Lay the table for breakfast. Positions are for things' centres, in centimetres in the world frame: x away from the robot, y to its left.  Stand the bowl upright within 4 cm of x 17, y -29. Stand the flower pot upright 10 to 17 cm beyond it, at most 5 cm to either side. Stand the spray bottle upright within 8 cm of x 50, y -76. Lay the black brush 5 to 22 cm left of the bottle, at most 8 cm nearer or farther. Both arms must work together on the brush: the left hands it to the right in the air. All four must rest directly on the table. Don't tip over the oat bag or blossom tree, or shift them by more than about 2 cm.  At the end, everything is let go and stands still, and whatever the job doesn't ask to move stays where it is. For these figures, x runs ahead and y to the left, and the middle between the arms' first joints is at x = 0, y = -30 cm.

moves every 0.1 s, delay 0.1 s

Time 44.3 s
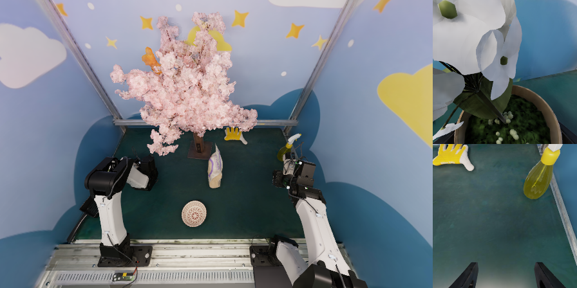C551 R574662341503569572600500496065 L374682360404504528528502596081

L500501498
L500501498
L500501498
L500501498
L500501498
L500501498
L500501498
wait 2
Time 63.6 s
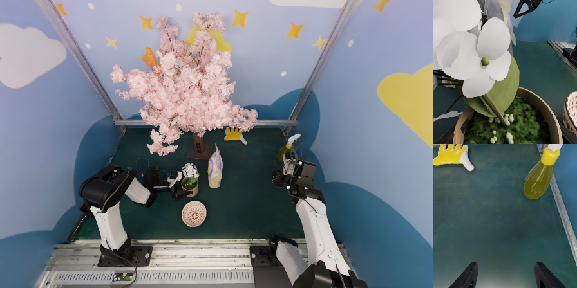C551 R574662341503569572600500496065 L470680334599510513513493401079

L507492499509505496490
L507492499508505497490
L507495499506504497490
L507497499506504498490
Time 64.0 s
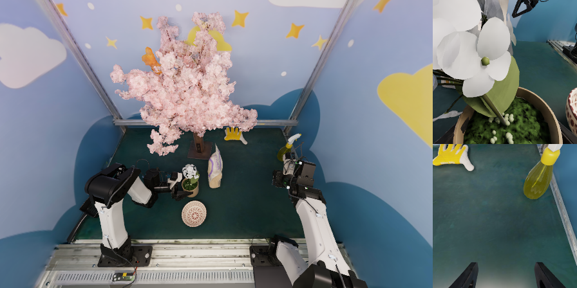C551 R574662341503569572600500496065 L470681334599508512512496401079

L506499498505504498490
L506502499504503499490
L506504499503503499490
L506503499
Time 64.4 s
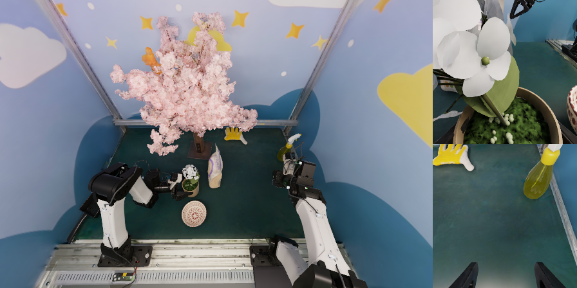C551 R574662341503569572600500496065 L470681334599506510510500401079

L505503499
L505503500
L505503500
L505503500
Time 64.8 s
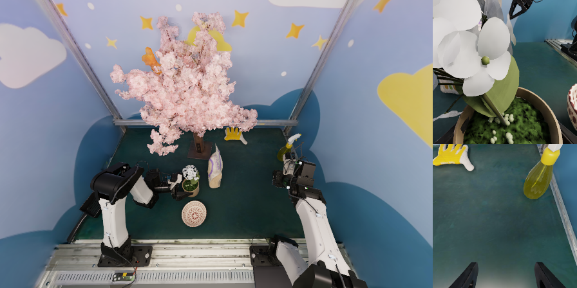C551 R574662341503569572600500496065 L471681334599506510509502400079

L505503500
L505503500
L504503500
L503503499
L503503499
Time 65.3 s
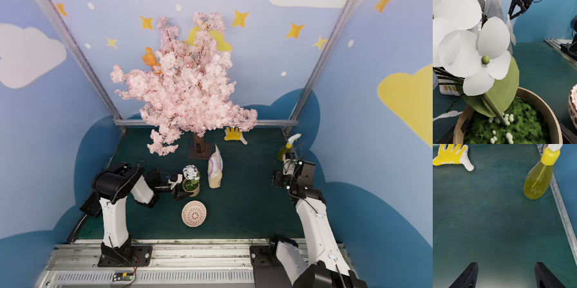C551 R574662341503569572600500496065 L471681334599505509509502400079

L503503499
L503503499
L503503499
L502502499
L502502498
L501503498
L501503498498500500515
L501502498498500500515
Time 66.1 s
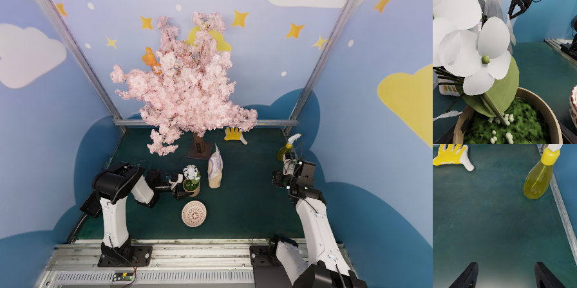C551 R574662341503569572600500496065 L471682334599505509509503400080

L501502498498500500511
L499497500
L499496501
L499496500
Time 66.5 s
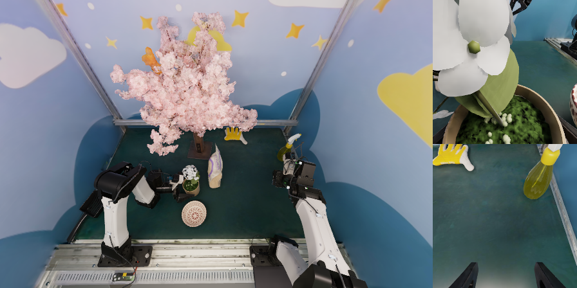C551 R574662341503569572600500496065 L472683334599506509509501400092

L489495500
L480494500500498499500
L468492497500497499500
L460489494502497499500
L457483491503497500500
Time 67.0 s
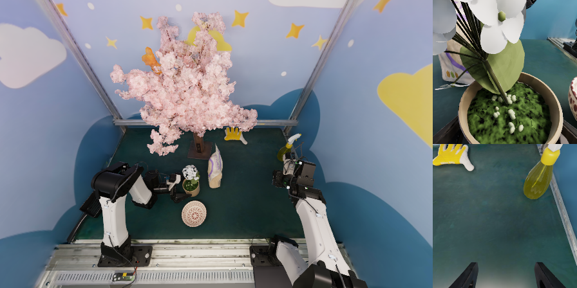C551 R574662341503569572600500496065 L466685335599508513513496401092

L457480488503498502500
L465483486502499502500
L466488482496497506500
L464496477489495510500
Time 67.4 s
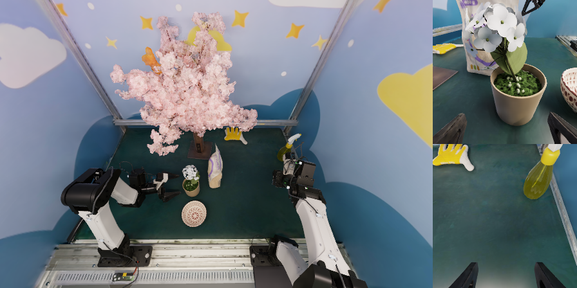C551 R574662341503569572600500496065 L453680335597511521521500402092

L458497476486492514500
L455498477484490516500
L454501475482488517500
L455501472480488517500
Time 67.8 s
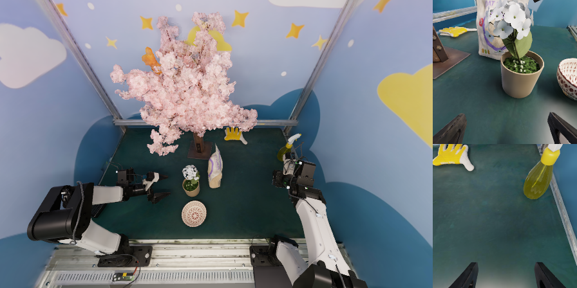C551 R574662341503569572600500496065 L439678333591527531533496406092

L458500471481489517500
L458498473481489517500
L458496475483489517500
L457495476483488517500
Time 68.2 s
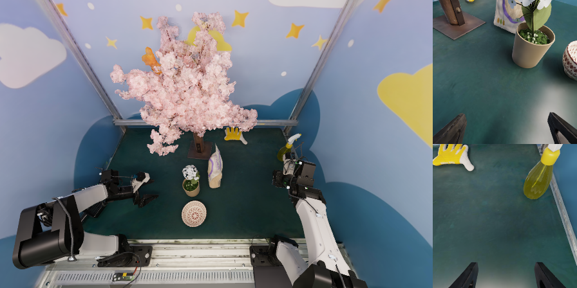C551 R574662341503569572600500496065 L425678329579549538548489413092

L472495480488492512500
L471495481488492512500
L468494481488490513500
L472492487491492510500
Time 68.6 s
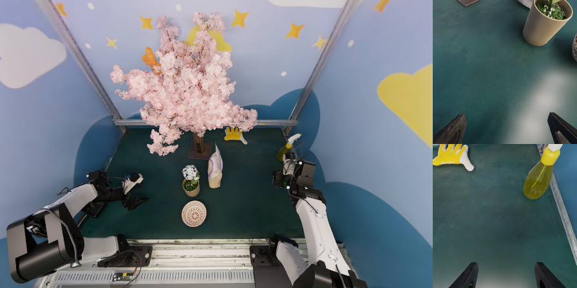C551 R574662341503569572600500496065 L414678325566565537559485421092

L469491487492491512493
L466492485490490513493
L472492487492491510486
L469490487492490512486
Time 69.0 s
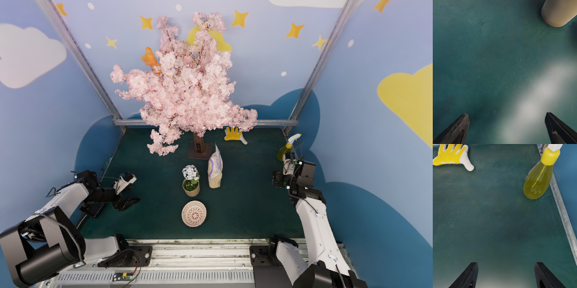C551 R574662341503569572600500496065 L404677323553577536568486428083

L466491486490488513486
L472491488492490510486
L468490488492488512486
L465491485490487513486
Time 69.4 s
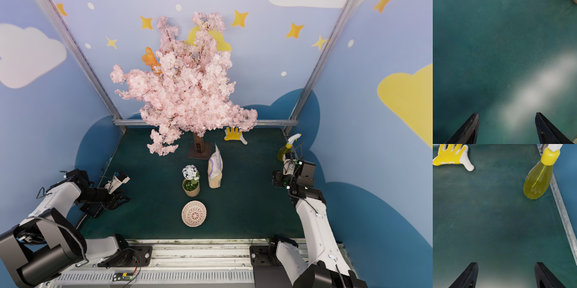C551 R574662341503569572600500496065 L394677320540586533575490435061

L472491487492489510486
L468490487491488512486
L464491485490486513492
L471492487492488510500
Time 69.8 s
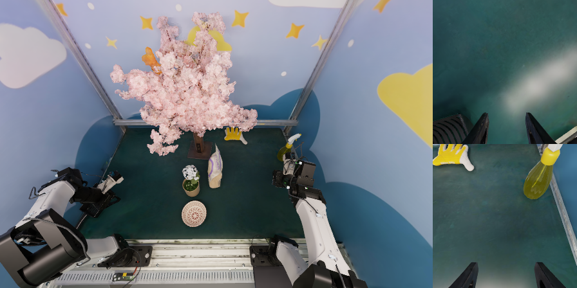C551 R574662341503569572600500496065 L384675318525592528582495443042

L467493486491487512500
L466494485489486512500
L470494487491487510500
L470495488492488510500
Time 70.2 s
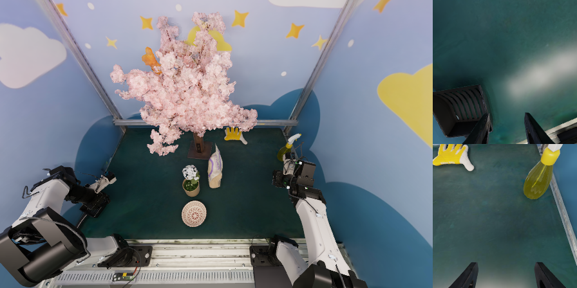C551 R574662341503569572600500496065 L374675315511597521588501452040

L473497488493489510500
L473497489494489509500
L475496491496490509500
L481495495498492507500
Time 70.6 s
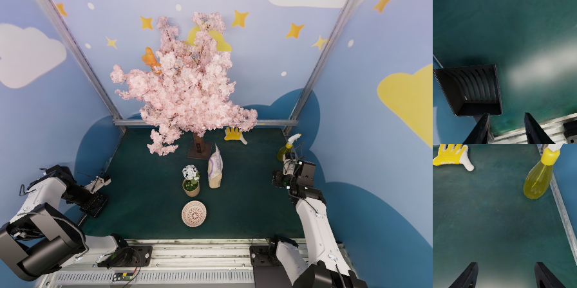C551 R574662341503569572600500496065 L367676312501599513591504459040

L487498498500494505500
L490501500501495504500
L491503500502495503500
L493505500502495502500
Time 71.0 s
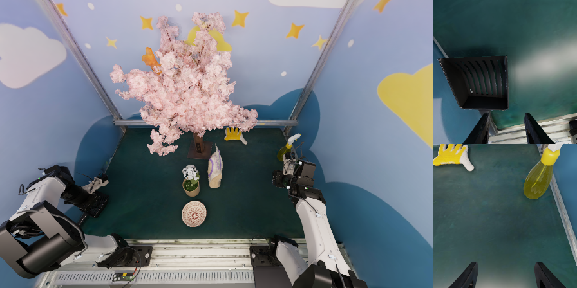C551 R574662341503569572600500496065 L364676312496599510592508461040

L495508498502495501500
L496509497501496501500
L497508497501496501500
L497504498501496501500
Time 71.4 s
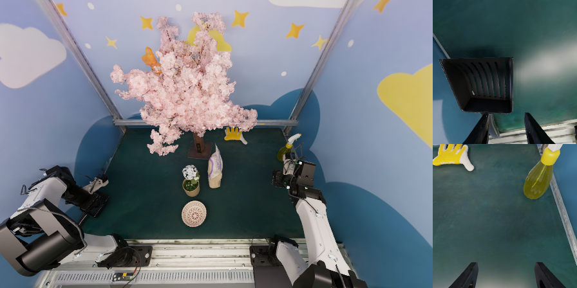C551 R574662341503569572600500496065 L363679312495599510592509462040

L498502497502496501500
L499500497502496500500
L499500497501496500500
L499499497501496500500
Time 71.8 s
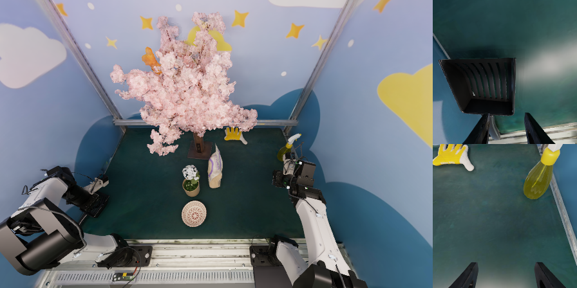C551 R574662341503569572600500496065 L362679312494599510592510462040

L499499497502496500500
L499499497502497500500
L499499497502497500500
L500499497502497500500
L500499497502497500500
L500499497502497500500
L500499497501497499500
L500499497501497499500
L501499497501497500500
L501499497501497499500
L501499498501497499500
L501499498
L501499498
L501499498
L501499498
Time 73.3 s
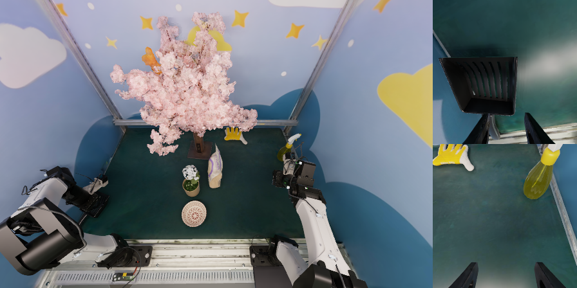C551 R574662341503569572600500496065 L362680312493599510592510463040

L501499498
L501499498
L502499499
L502499500
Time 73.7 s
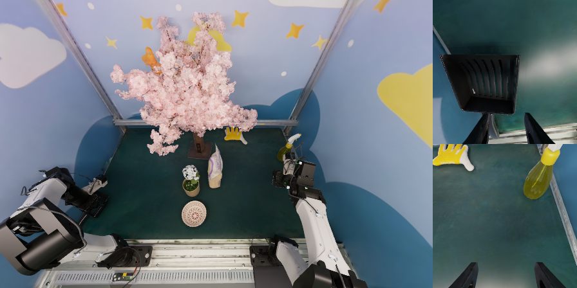C551 R574662341503569572600500496065 L361680312493599510593510465040

L503499500
L503499500
L503509500501501500500
L504518500501502500500
L503517501
L500516504502503501500
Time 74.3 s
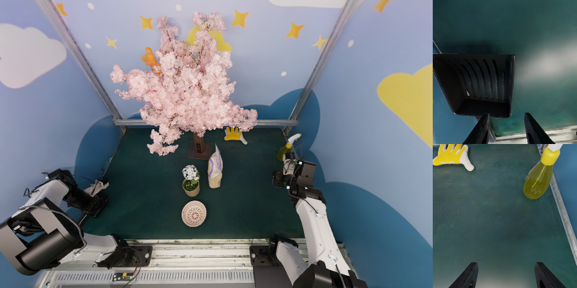C551 R574662341503569572600500496065 L363683310494599509593508465040

L497515507503503501500
L499517506502503501500
L499515506502503500500
L499512506502503501500
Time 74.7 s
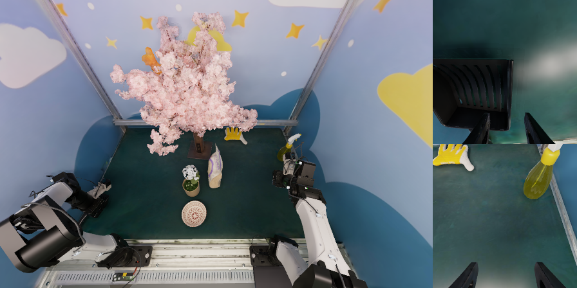C551 R574662341503569572600500496065 L363688310494599509593509465040

L498510506502503501500
L499510505502503500500
L499510505502503500500
L500511505501503500500
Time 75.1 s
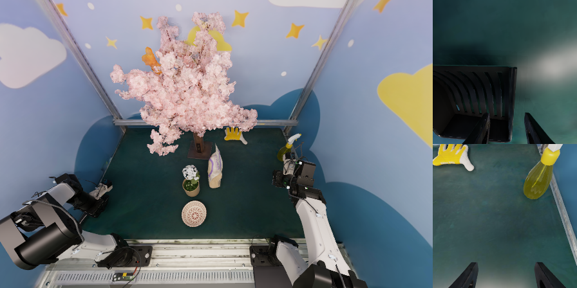C551 R574662341503569572600500496065 L362691311493599510593510465040

L500508505501503500500
L500505504501503500500
L500502504501503500493
L501502503501503500493
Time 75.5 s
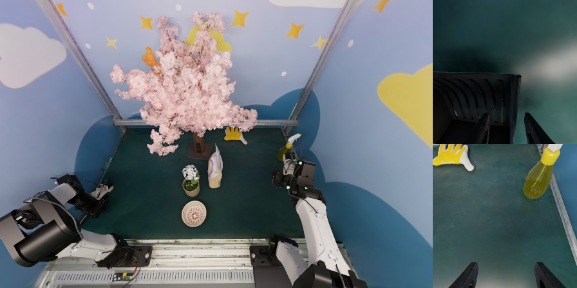C551 R574662341503569572600500496065 L362693311493599510593510465039

L501502503501503499486
L501502502501503499486
L502502502501503499486
L502502503501503499487
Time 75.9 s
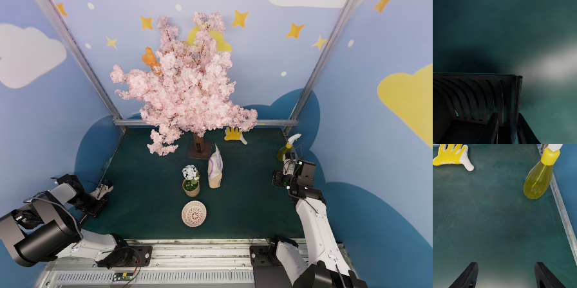C551 R574662341503569572600500496065 L362693311493599510593510465020

L502502503501502499489
L502502503501502499492
L502502502501502499494
L502502502
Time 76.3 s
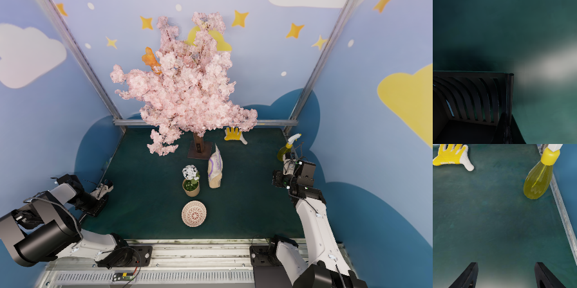C551 R574662341503569572600500496065 L362693311493599511593510465003

L502502502
L502502502
L502502502
L501502502
L502502502
L502502502
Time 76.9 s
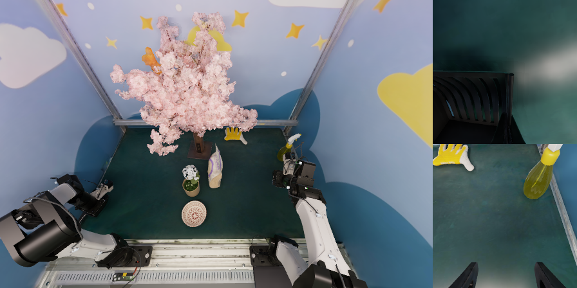C551 R574662341503569572600500496065 L362693311493599511593510464003

L502502502
L502502501
L502502501
L502502501
L502502501
L502502501
L502502501
R489499495500497499500 L504491501
R479499490500495498500 L506480501
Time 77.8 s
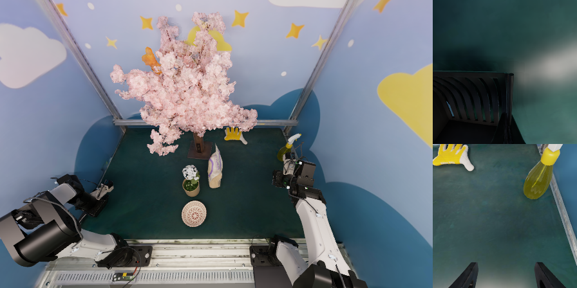C551 R574662341503569573600500496065 L362693311493599511593510464003

R468499484500492498500 L509466503
R462504478499491498500 L512453503501499500498
R461508474497492498500 L511445506502498501498
R475511480496496498500 L508458503501497501498
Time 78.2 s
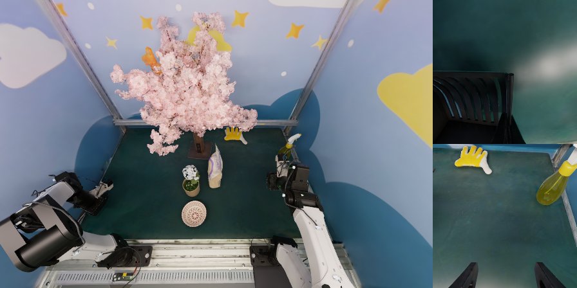C551 R563658338496565576600498507065 L364686312495599512592509462003

R477510480496497498500 L517470504500492499498
R475511479496497498500 L527478507500488497498
R466509475496494497500 L533476514502485497498
R477508480497496498500 L521476512503485499498
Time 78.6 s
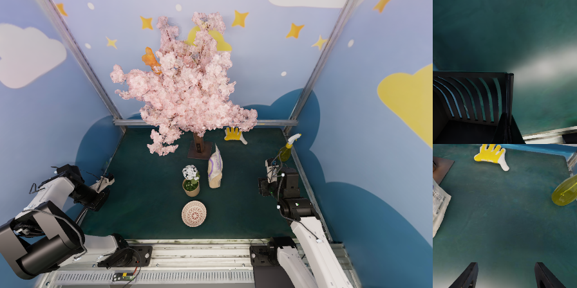C551 R552658332490565575598495517065 L371679315498599512594506465003

R481509480497497497500 L520479513504483499498
R479510479497497497500 L522483515504481499498
R469509475497494497500 L529485518505481498498
R479508481497497497500 L521485515505483499498
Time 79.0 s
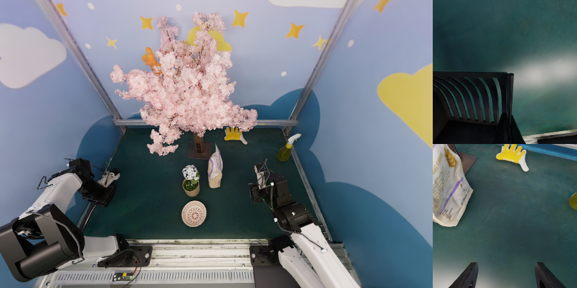C551 R541658326482565574596494528065 L379677320500599513597503476003

R484508482497499497500 L519486514505482499498
R482506482499498496500 L521487514505481499498
R472504478500495496500 L527487518506480499498
R481503484500498497500 L520487514506483499498
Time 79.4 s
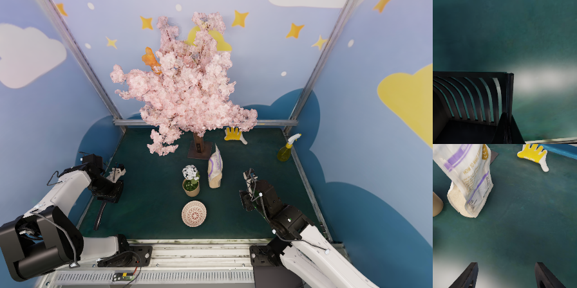C551 R530659319475566571592493539065 L388676324503599515599499488003

R484500486501500497500 L519488513507481499498
R482498486501500497500 L520488512507480499498
R472496481502495497500 L527489512507480499498
R480494488503498499500 L520490509506483499498
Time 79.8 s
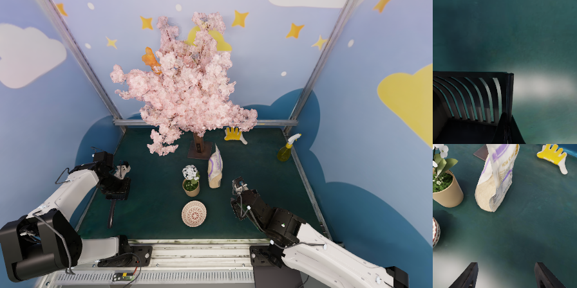C551 R520660312470567568587491548065 L397676327504598518600496502003

R482494489503499499500 L519491506506482499498
R479494487504499499500 L520491504506480498498
R470492481504496499500 L527490504506480498498
R478492487504498499500 L519490504505483499498
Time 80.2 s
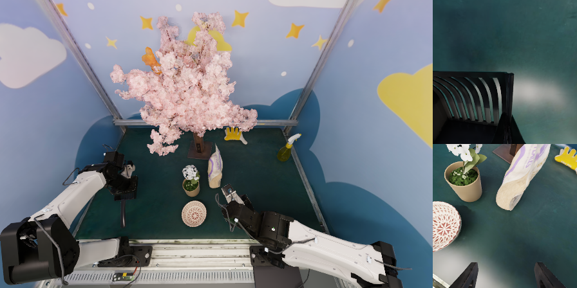C551 R511661306465568565582488556065 L405675328505598521599491514003

R480492489504499499500 L518489502505482499498
R478492487505498499500 L520490497505480499498
R470492481505495499500 L527490494505479498498
R478494486504497499500 L518490496505482499498
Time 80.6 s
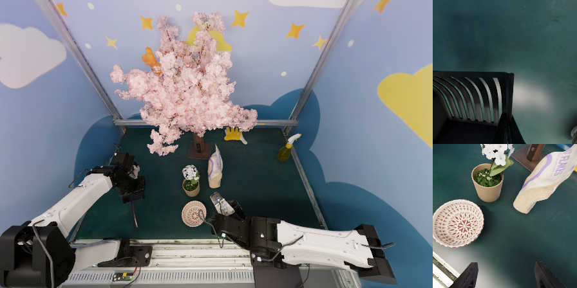C551 R501660299461568563577486563065 L415675327507597523596487526003

R478493488505498500500 L517489495504480499498
R474491486505498500500 L519489492503479500498
R466491480506495500500 L526489488503479499498
R474492485505497501500 L516490490502481500498
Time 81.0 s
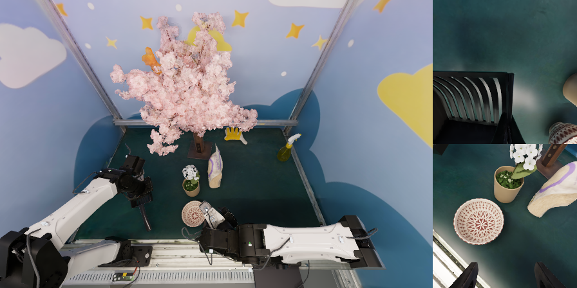C551 R493660292458568561571483568065 L424674324509597524591482538003

R475492486505498501500 L515490489501479501498
R473492484505497501500 L518489487499478501498
R466491478506495500500 L525487484499478501498
R475493484505497500500 L516486490500480501498
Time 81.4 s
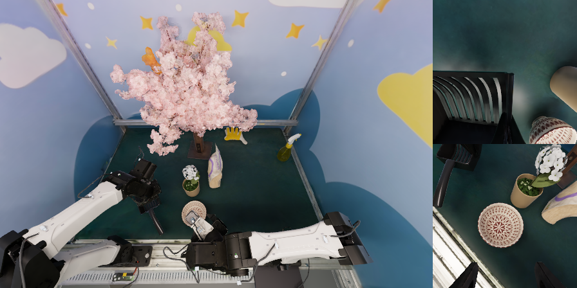C551 R483660285455567559566481573065 L434673318509597522585481549003

R476495487505497500500 L515484495500480502498
R478496490505498500500 L514484497500481503498
R476497488505497500500 L516485496499483503498
R478497489505497500500 L513485497500484503498
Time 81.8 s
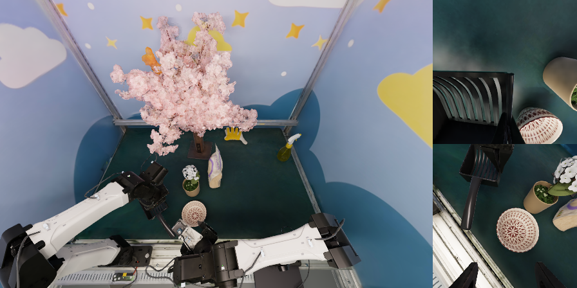C551 R475660280452567557561479576065 L442671314508598519578482560003

R482497491505498501500 L508486498500485503498
R487496495505499501500 L502488500501488503498
R490499500505499500500 L501489501502490503498
R492501503505500500500 L500489501502491503498
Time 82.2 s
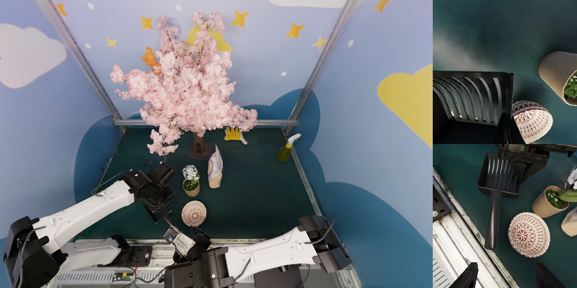C551 R470661276450566556559478578065 L447670312507598516571484568003

R493502505505500500500 L502489501502492503498
R493504505505500500500 L503488502502493503498
R494505506504500500500 L503489501502493503498
R495508507504500499500 L503488501502493503498
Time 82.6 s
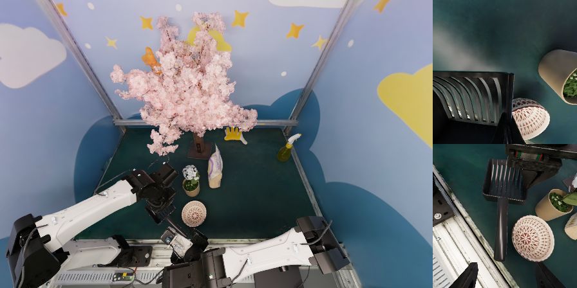C551 R467661276448565556558479579065 L449670311507599514568485572003

R498509507504501498500 L500489502502494503498
R501509506504501497500 L497490503503495503498
R503508505504501497500 L496490503503496503498
R504507505504501497500 L495491503503497504498
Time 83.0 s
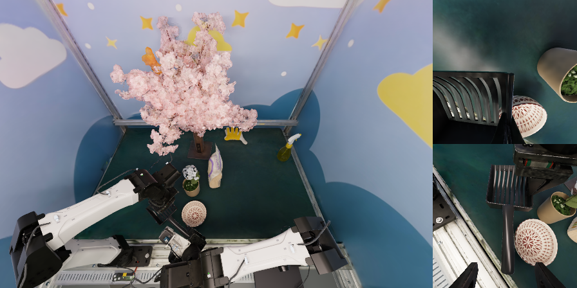C551 R466662276447564556558479579065 L450669311507599514566485574003

R504507505504501496500 L495491503503497504498
R504507505504501496500 L495491503503498503498
R504507505504501496500 L496490504504498503498
R504506505504501497500 L496490504504498503498
R504506505504501497500 L496490504504498503498
R504506505504501497500 L496490504504498503498
R504506505504501497500 L496490504504498503498
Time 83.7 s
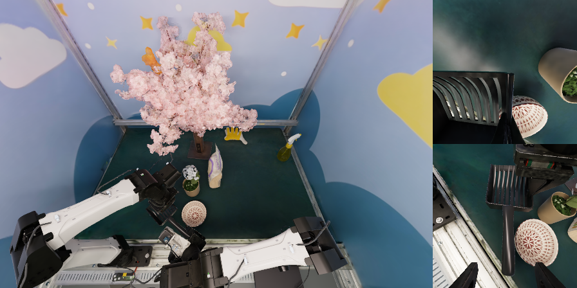C551 R465662276447564556558479579065 L450669311506599513566486574003

R505506505504501496500 L495492504503498503498
R505506505504501496500 L495494503502498502498
R504505505504501497500 L496497501
R504505505503501497500 L497498501
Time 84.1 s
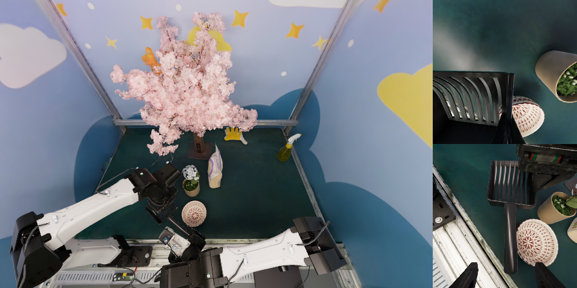C551 R465662276447564556558479579065 L450667312504599515565486575003

R504505505503501497500 L498498501
R504505505503501497500 L498498501
R504505505503501497500 L498498501
R504504505503501497500 L498498501
R504504505503501497500 L498498501
R504505505503501497500 L498498501
R504505505503501498500 L499498501
